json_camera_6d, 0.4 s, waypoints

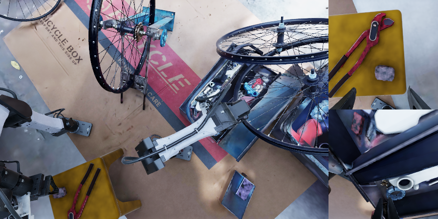R 189 70 830, 8 19 98, 93 -37 0, 6. L -406 288 689, 24 57 78, -95 29 7, 74. Camera 1013, -11 -18 -98
{"right": {"position": [0.189, 0.070, 0.830], "rotation": [-0.366, -0.908, 0.203, 0.927, -0.374, 0.000], "gripper": 0.006}, "left": {"position": [-0.406, 0.288, 0.689], "rotation": [0.190, 0.764, -0.617, -0.953, 0.294, 0.070], "gripper": 0.074}}

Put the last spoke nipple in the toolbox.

{"right": {"position": [0.197, 0.083, 0.850], "rotation": [-0.320, -0.909, 0.268, 0.944, -0.331, 0.002], "gripper": 0.019}, "left": {"position": [-0.406, 0.288, 0.689], "rotation": [0.191, 0.764, -0.617, -0.953, 0.294, 0.070], "gripper": 0.074}}
